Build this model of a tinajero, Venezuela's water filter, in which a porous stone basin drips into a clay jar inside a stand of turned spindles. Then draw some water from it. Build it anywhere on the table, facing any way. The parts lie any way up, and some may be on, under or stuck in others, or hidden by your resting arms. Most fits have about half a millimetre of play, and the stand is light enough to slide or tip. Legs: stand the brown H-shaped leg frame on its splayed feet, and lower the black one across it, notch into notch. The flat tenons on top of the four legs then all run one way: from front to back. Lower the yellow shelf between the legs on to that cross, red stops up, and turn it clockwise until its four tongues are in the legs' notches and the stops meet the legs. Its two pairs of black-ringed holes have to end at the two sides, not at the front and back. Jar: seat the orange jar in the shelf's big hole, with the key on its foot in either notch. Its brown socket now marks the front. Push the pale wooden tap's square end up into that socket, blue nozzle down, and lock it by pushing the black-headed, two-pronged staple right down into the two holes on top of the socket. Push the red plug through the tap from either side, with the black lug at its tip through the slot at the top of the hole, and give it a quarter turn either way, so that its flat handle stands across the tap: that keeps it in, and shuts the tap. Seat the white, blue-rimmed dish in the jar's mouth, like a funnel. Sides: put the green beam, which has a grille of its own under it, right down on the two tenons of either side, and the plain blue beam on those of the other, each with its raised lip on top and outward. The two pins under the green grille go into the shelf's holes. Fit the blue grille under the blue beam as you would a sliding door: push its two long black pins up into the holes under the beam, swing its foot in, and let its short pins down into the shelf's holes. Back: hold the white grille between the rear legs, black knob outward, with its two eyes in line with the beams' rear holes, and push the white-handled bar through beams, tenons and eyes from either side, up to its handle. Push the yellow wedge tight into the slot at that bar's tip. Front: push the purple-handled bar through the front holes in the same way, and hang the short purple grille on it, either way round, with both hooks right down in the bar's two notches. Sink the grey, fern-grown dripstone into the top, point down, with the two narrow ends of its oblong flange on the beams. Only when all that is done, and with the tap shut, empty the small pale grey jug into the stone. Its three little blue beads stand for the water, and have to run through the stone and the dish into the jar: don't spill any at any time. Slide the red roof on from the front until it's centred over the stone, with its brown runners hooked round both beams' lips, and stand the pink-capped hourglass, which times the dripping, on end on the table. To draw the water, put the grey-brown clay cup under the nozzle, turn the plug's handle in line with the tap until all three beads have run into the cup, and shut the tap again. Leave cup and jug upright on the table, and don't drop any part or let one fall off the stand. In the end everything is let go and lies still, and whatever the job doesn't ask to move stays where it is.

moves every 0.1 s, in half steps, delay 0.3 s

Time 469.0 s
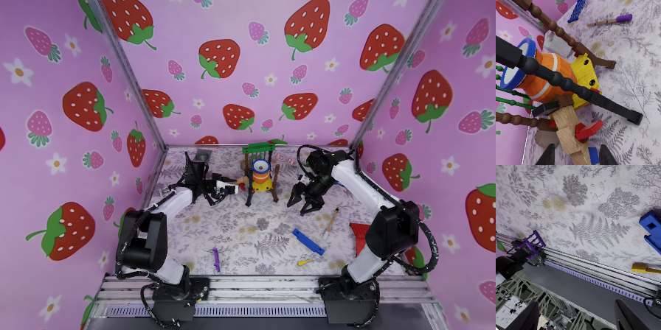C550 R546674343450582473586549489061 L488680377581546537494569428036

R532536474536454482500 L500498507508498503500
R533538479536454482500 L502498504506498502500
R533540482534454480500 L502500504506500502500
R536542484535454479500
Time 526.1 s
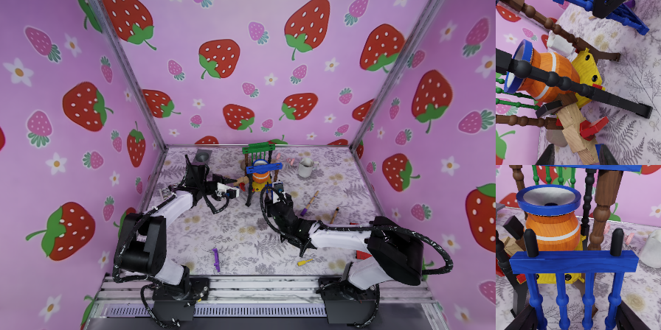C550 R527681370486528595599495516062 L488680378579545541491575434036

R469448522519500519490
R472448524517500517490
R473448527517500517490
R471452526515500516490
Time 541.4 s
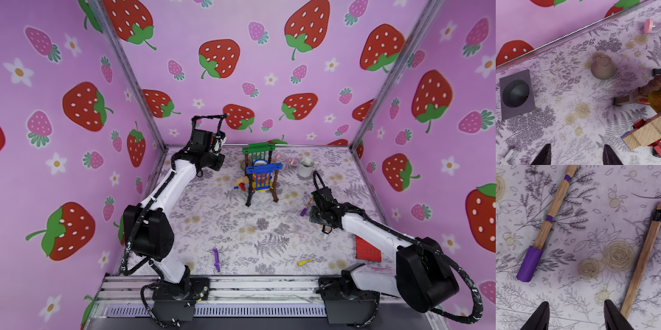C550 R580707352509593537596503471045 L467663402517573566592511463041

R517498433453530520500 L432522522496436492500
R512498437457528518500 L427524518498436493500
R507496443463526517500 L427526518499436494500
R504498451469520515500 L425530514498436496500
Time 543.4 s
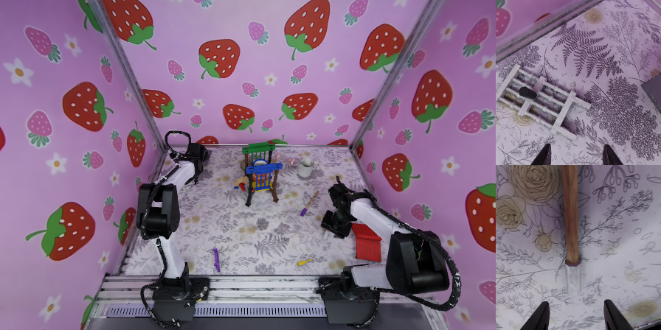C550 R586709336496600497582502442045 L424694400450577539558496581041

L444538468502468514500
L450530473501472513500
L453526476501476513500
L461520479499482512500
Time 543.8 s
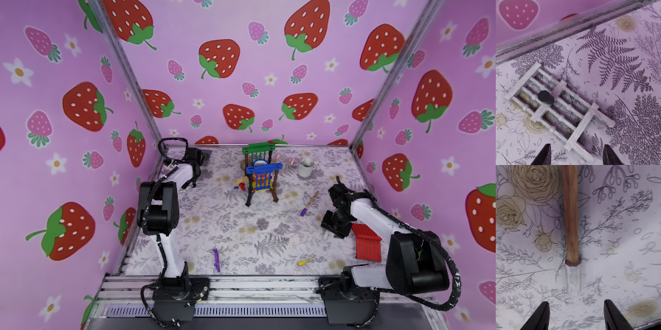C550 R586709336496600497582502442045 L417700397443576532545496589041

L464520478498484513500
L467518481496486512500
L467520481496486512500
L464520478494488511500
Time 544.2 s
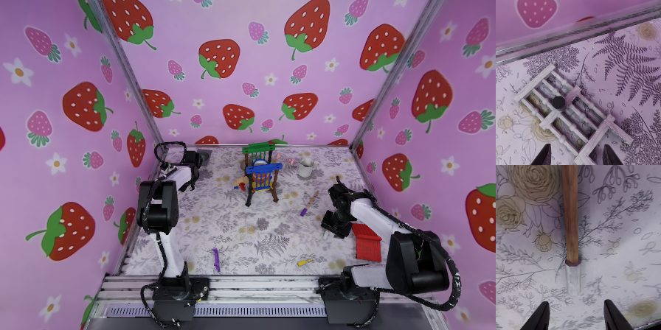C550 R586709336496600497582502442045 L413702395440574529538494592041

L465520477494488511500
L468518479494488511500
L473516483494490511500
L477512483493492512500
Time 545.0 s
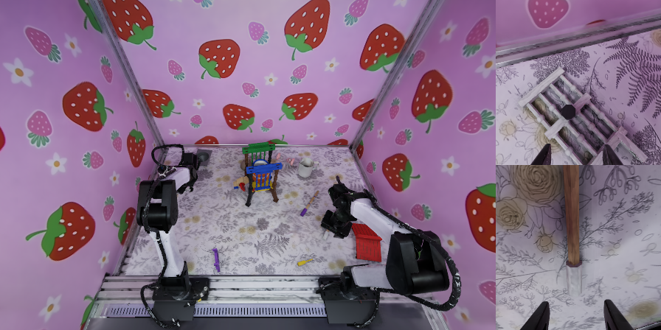C550 R586709337496600497582502442045 L410705394438574527533493594041

L487506488495496506500
L494500495
hold
hold
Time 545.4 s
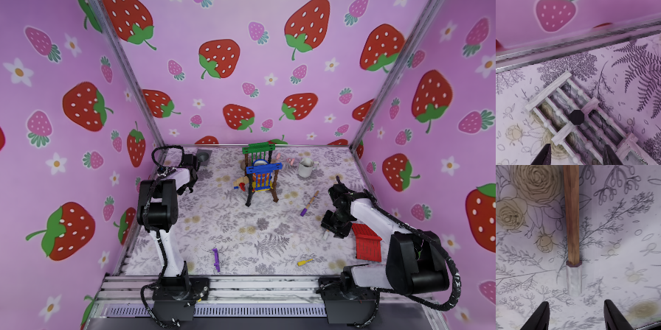C550 R586709337496600497582502442045 L408706392434572523531497595041

hold
hold
R497484498501500498491
R492470497505500496491
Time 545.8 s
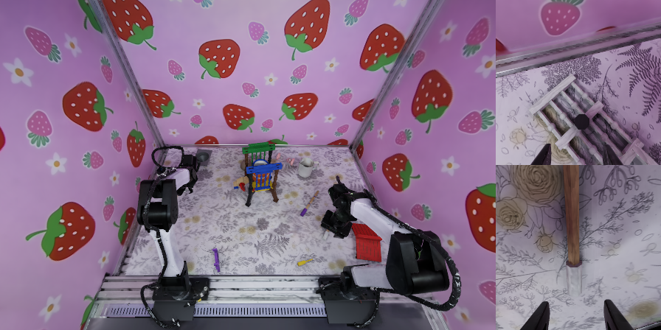C550 R586709337496600497582502442045 L407706392433571523530498595041

R486460489510502490495
R479454477516502482500
R482466467520504473500
R490478463524510468500
R502498464529514464500
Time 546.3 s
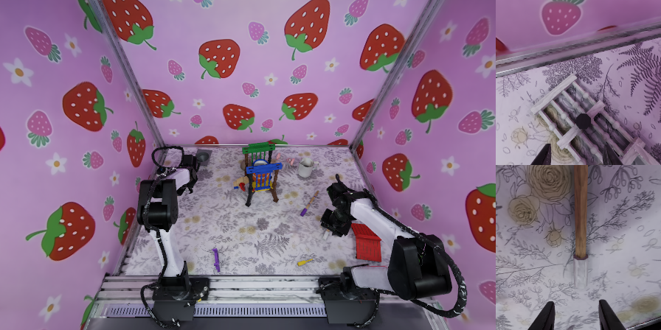C550 R582704336498600503583503444036 L407706391433571522530498595041

R513514465530518463500
R524522478536518462500
R528520493542516464500
R530520507548514468500
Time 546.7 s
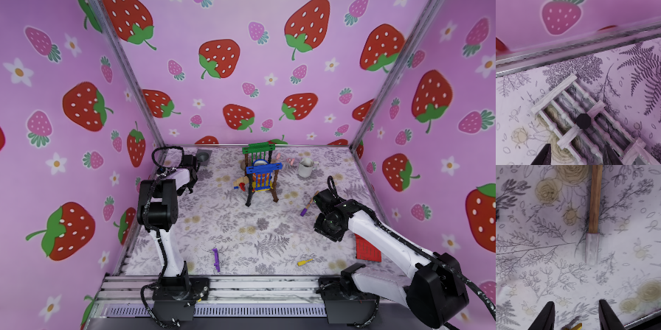C550 R577702331510598516584500446036 L407706391433571522530499595041

R528518516550510472500
R528518523549508477500
R525514526543508482500
R524508525535506486500
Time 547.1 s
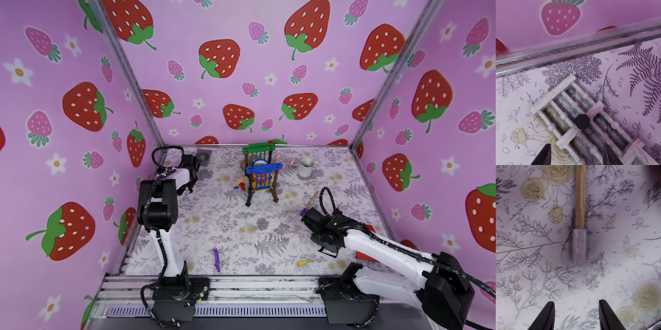C550 R578706328525591532584497445036 L407706392433571523530498595041

R521504525528506489500
R522504521523504489500
R521508518517502490500
R524512515514502488500
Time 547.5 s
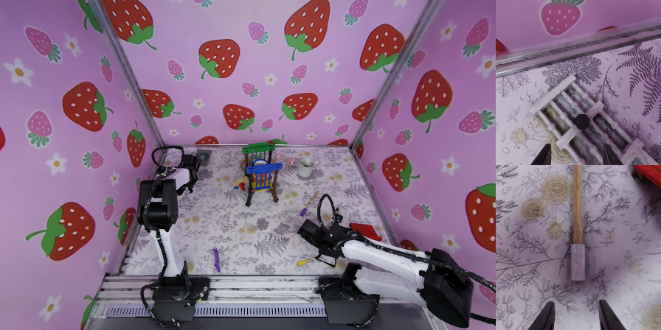C550 R580709330531584544582500443036 L407706392433571523530498595041

R521508513511500488500
R518504509510500490500
R518500506507500490500
R519500504506500489500
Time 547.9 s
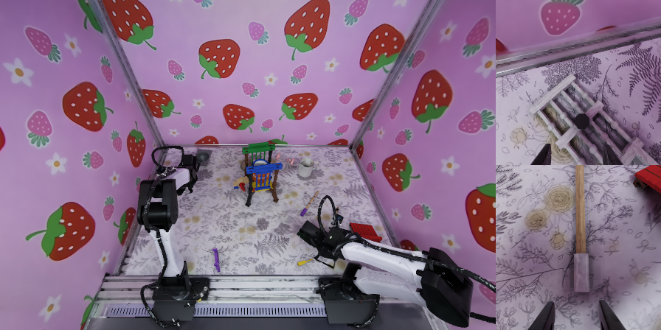C550 R580710332532582548582502443036 L407706392434571523530498595041

R520500503504500491500
R520502503504500491500
R517500500504500491500
R509498502504498495500
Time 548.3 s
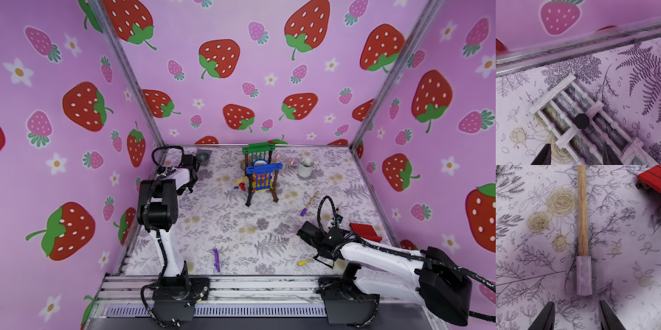C550 R581710333532581550582503443036 L407706392434571523530498595041

R503496502
hold
hold
hold
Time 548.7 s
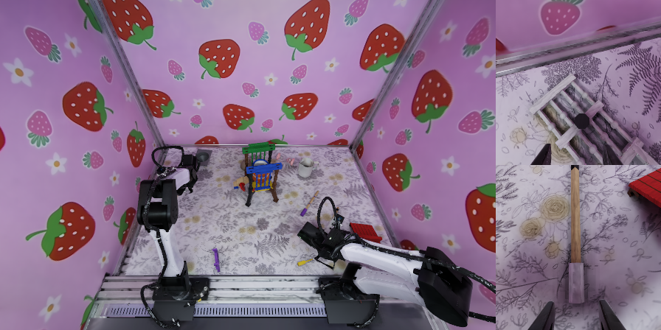C550 R583710333535579551582501443036 L407706392434571523530498595041

hold
R504510505 L493508502
R507518510501500498500 L487516508500502497500
R509526514 L483522513
R506528519500500497500 L477524515
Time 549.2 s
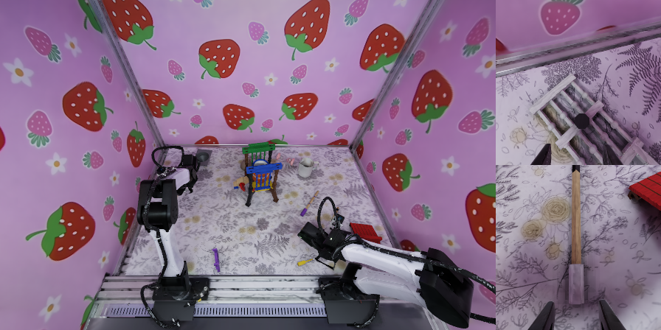C550 R583710333535578552582501443036 L407706392434571523530498595041

R500518517 L483516513
R497516518 L485512514
R498516516 L486510512
R504518515 L483510513
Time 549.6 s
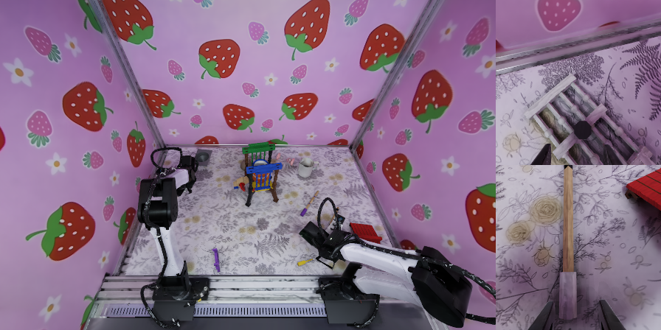C550 R586715335538578550582498442036 L405710393435573522530499595041

R499514512 L486508509
R496512512 L487508508
R496514512 L487508508
R502518511 L486510509
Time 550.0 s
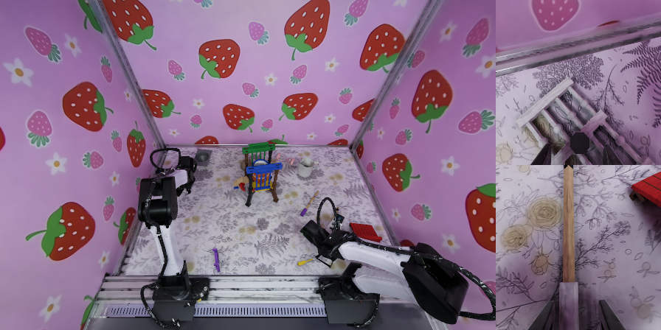C550 R587717336538577551581498442036 L403712394435573522530498595041

R500518510 L484510508
R496512509 L488508506
R492508507 L492502504
R492506504 L496500505
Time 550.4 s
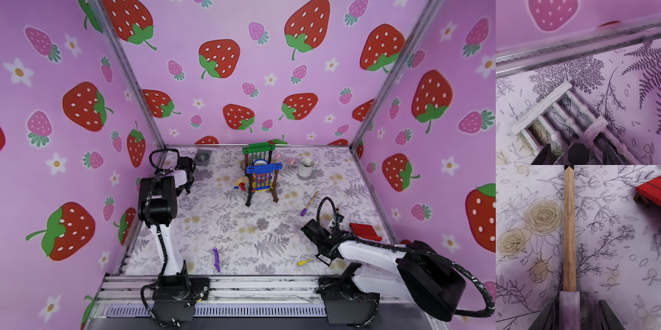C550 R588718338538577551581498442036 L402713394435573522530498595041

R493506500 L495498504
R494506498 L496500502
R494506498 L496500502
R494506498 L496500502
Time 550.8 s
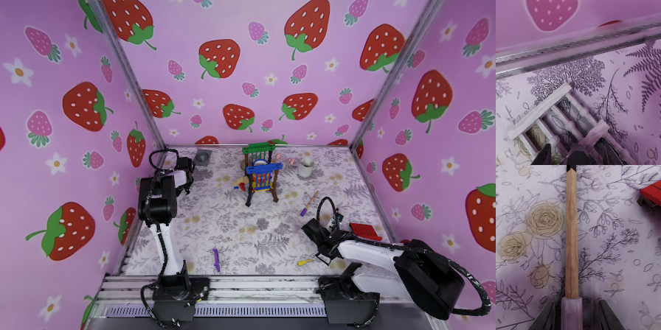C550 R588718339538577552582499443036 L401714395435572523530498595041

R496506499
R496504499
hold
hold
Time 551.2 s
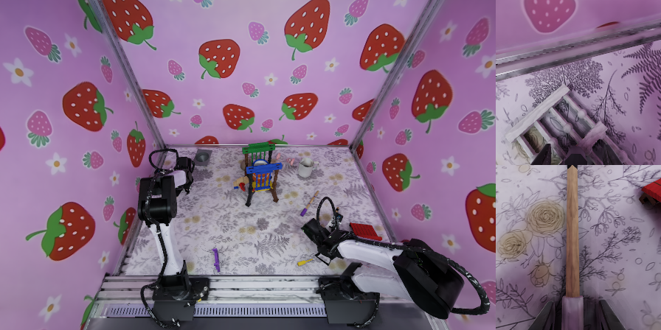C550 R587719339537577551582499443036 L401714395435572523531497595041

hold
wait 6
R500502497497500500464 L500502497500500500460
R500502497497500500464 L500502497500500500460
R504502495497500500485 L501502498500500500480
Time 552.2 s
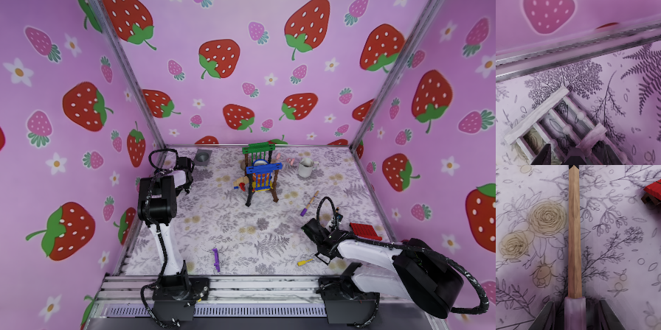C550 R587719339537577552582499443036 L401714395435572524531497595041

R504500495497500500485 L501500498500500500488
R504500495497500500485 L501500498500500500488
R504500495 L501500498500500500488
R504500495
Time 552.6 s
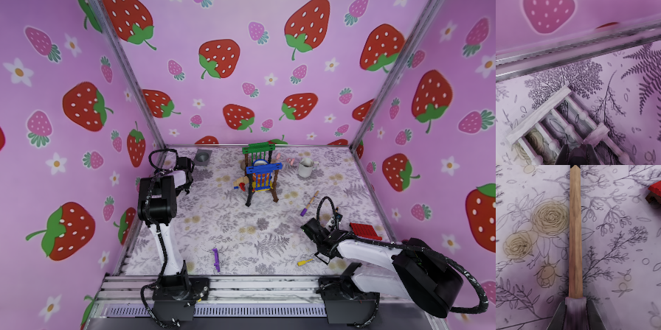C550 R586719339536577552582501443015 L401714395435572524531497595013

R504502495
R502502497
R502502497
R502502497
hold
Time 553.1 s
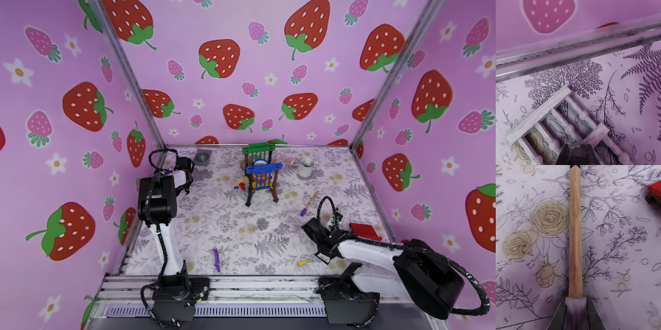C550 R586719339536578552582501443015 L401714395435572524531497595013

R502486501 L506484499
R501470506 L512468501
R499452512 L514448501
R495434524 L513428499
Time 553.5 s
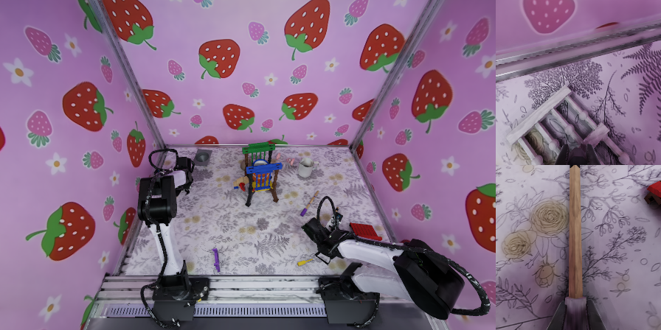C550 R587719339536578551582500443015 L401714395435572524531497595013

R476420537511494506490 L514404501502508494490
R461412543516488509490 L513384502504514488490
R439408542519480519490 L534370498505524479490
R424408539521476525490 L556368492503532472490
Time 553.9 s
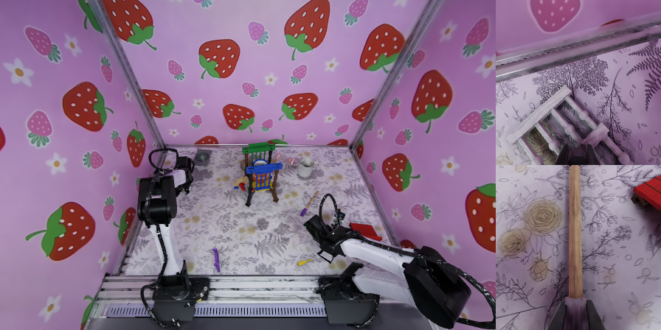C550 R587713338535581547582498442015 L402711393436574520531501595013

R411408534522472531490 L571378471499534467490
R406408530522470534490 L582388453496536462490
R403406523523468537490 L590398435495536459490
R403404520523468539490 L597404422496536458490
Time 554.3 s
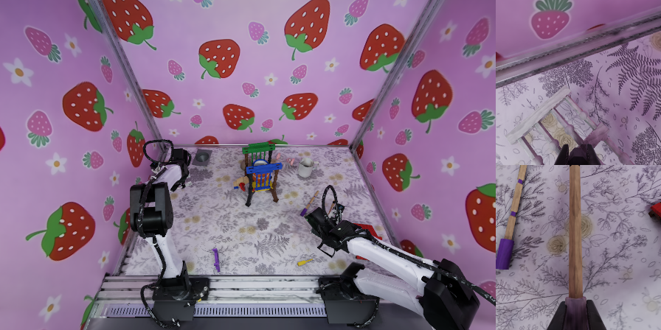C550 R578702341520582553586511450015 L408695391448580529542495591013

R411408516523470537490 L595416426500532460490
R419412515522474534490 L588432428500528463490
R426416513522476531490 L582448429498526466490
R429414512522476531490 L581460430498524469490
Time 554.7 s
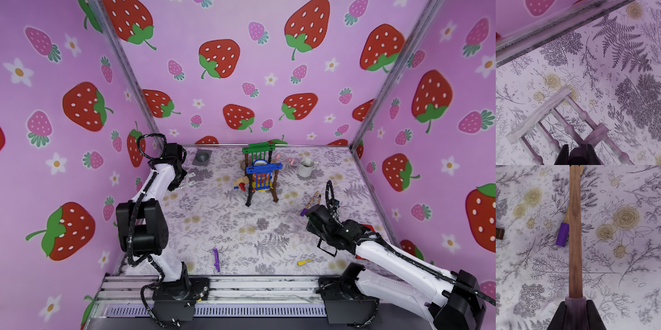C550 R566692341497581558589528464015 L419681381469588535553486584013

R430410511523476532490 L583458432500522470490
R430406511523476532490 L581454433504520471490
R431404506524476535490 L582452436507520470490
R431400506524476535490 L583454437508518469490
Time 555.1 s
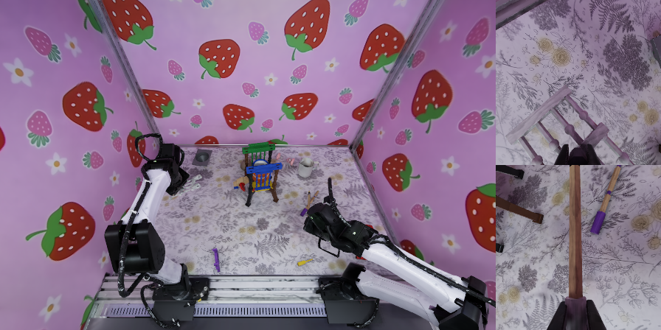C550 R558686339481579558588540475015 L430675371486592536559478578013

R432398505524476535490 L584456440508516469490
R432394507527476535490 L588456445510516470490
R434394506527476535490 L590456449510516470490
R436392505528476536490 L590456452510516470490
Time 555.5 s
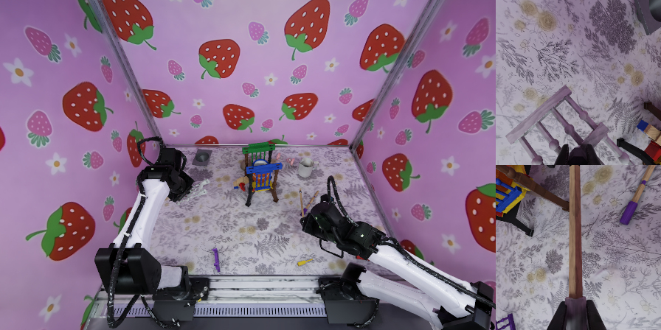C550 R551679336465575556585550485015 L442669362502592540562468571013

R442392512528478536490 L589456456511514471490
R447394515528480536490 L590454462511514471490
R449396519528482533490 L590452465513514472490
R459406522527488527490 L563460479511508478490
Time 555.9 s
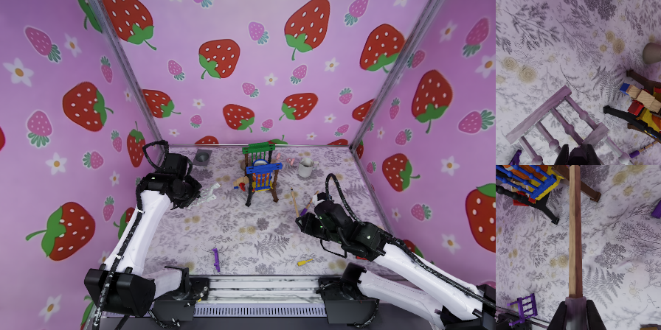C550 R545673334452570553581559495015 L455665355516589543564457564013

R465412531528492526490 L563458485512508477490
R467418538528494523490 L570452489515508476490
R468420543526494522490 L587446487517512473490
R469422539526496522490 L566450491515510476490
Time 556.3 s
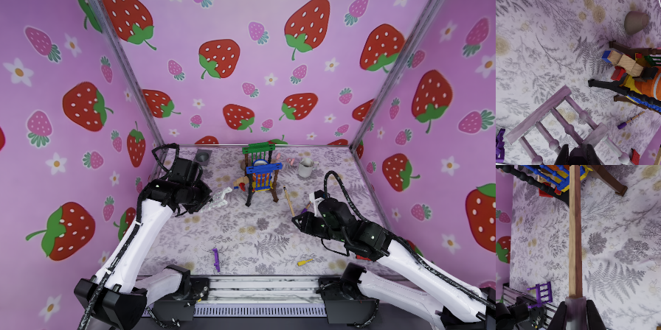C550 R542668333443566549576564502015 L466661350527586544564450558013

R472422534527496520490 L564448495515506476490
R474430528527498517490 L571446495516508475490
R479432529525500516490 L589438494517512473490
R479430529525500516490 L595436496519512471490
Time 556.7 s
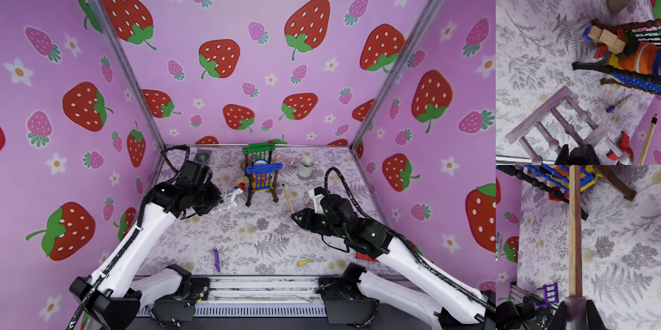C550 R540666335440564549575567504015 L476658348537582544563443552013

R480430527525500516490 L594434500517510470490
R481438526524502515490 L596432504517508467490
R485456521518502513490 L598434508517506467490
R491472516513502509490 L601434512517506467490
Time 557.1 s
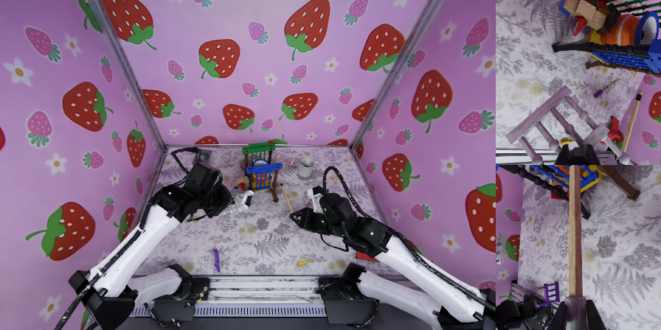C550 R539663336439561550573568507015 L490655344548576543563436544013

R495480514508502506490 L597434514517506467490
R497488508505502504490 L570438517515502473490
R499496502 L561444522515502476490
R500500500 L554450525515500476490
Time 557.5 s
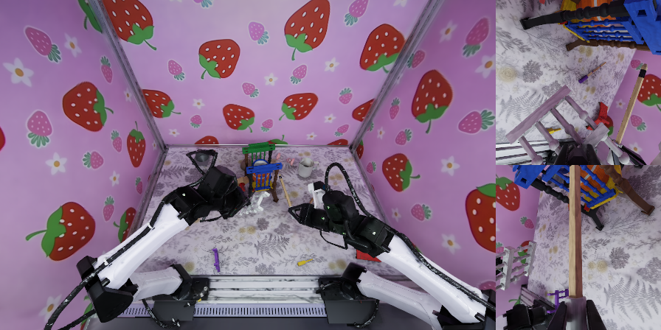C550 R538658338436555554570571511015 L504654343557571541559430540013

L554456525514502478490
L549460521513502479490
L541462515510502483490
L534468515509502484490
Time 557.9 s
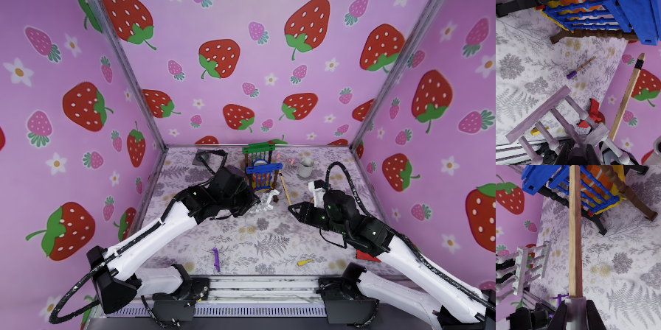C550 R538658339436553555569571512015 L511653345561567541556426538013

L528472516509502487490
L524474518509502487490
L523478517508502489490
L523482517508502489490
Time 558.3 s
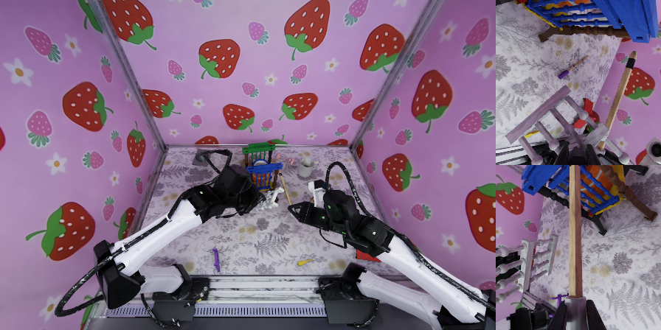C550 R538658339436553555569571512015 L514653347563565542554424536013

L521480513507502490490
L517478510507502490490
L514472508507502490490
L514472505507502490490
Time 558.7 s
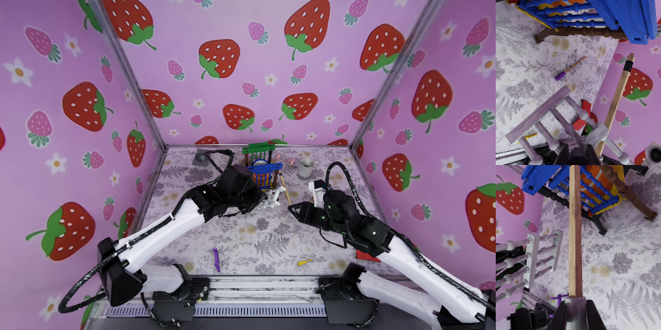C550 R538658339436553555569571512015 L516655349564564543553423536013

L514472505507502490490
L512472507507502490490
L511474506506502492490
L508480503505502494490
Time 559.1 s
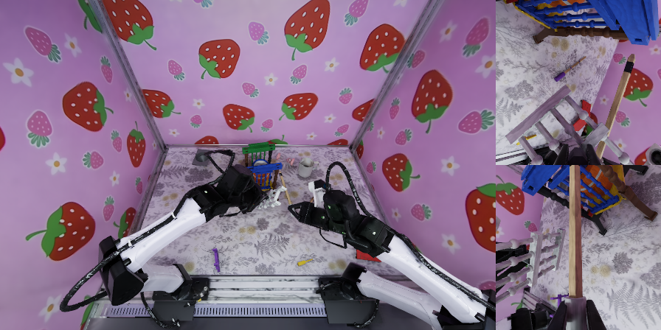C550 R538658339436553555569571511015 L516654349564563543553423536013

L506482502
L504486501
L503488500
L500490500
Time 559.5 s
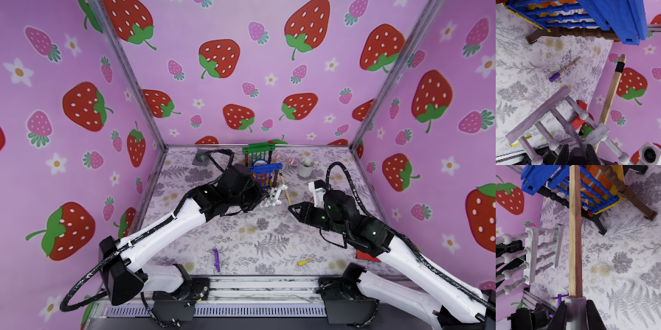C550 R538658339436554555569571511015 L517653350566561544551421534013

L500492500
L500494500
hold
hold
